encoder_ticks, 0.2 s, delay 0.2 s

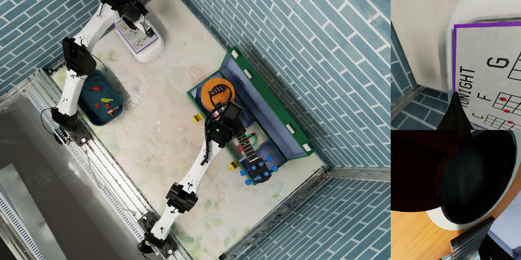R joints 20 139 140 -71 21 -62, 529 -178 137, 41 -22 -89, 88 -16 45, 47. L joints 17 146 142 -69 5 106, 534 452 84, 30 0 -95, -95 0 -30, 0. Camera 307 -181 1269, 8 10 -99, 77 -64 0
2275,3634,3644,1241,2287,1342,47,2246,3706,3667,1258,2105,3258,0

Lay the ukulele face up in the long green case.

2254,3654,3611,1347,2218,1240,3,2233,3689,3617,1331,2116,3259,0
